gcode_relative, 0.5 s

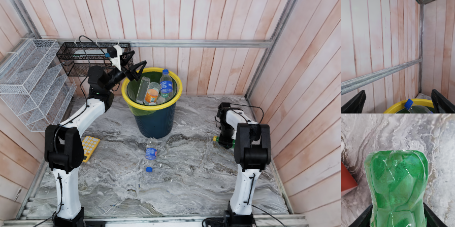R 378 -374 31, -1 -29 -96, -90 41 -12, 61. L 563 67 420, 56 -76 34, -80 -60 0, 90. Camera -119 -50 874, 64 -2 -77, -2 -100 1

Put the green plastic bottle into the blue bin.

T1 G91 G1 X-10.7 Y9.4 Z53.4 A-1.3 B-3.6 C6.1 S33.2
T2 G91 G1 X-30.1 Y35.6 Z-8.2 A0.0 B1.2 C0.7 S90.5
